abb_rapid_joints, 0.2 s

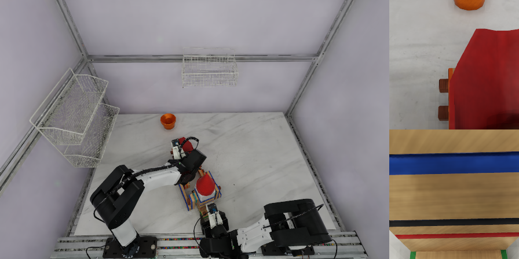R joints 93 105 31 12 56 57, 121 -6 13, 81 31 -50, 36 -93 -1, 63. L joints -44 97 55 -16 -50 -51, 355 134 109, 77 30 -56, 36 -93 0, 3. Camera -127 62 878, 65 -1 -76, -2 -100 0
T_ROB_R: MoveAbsJ [93.5,104.5,30.5,12.4,56.1,57.4], vmax, fine, tool0;
T_ROB_R: g_MoveTo 63.0;
T_ROB_L: MoveAbsJ [-44.4,97.3,55.0,-16.2,-49.8,-50.8], vmax, fine, tool0;
T_ROB_L: g_MoveTo 3.2;

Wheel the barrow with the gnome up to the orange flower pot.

T_ROB_R: MoveAbsJ [94.4,103.7,29.9,11.7,56.3,58.1], vmax, fine, tool0;
T_ROB_R: g_MoveTo 21.8;
T_ROB_L: MoveAbsJ [-42.1,97.4,59.6,-23.5,-44.8,-51.6], vmax, fine, tool0;
T_ROB_L: g_MoveTo 0.0;
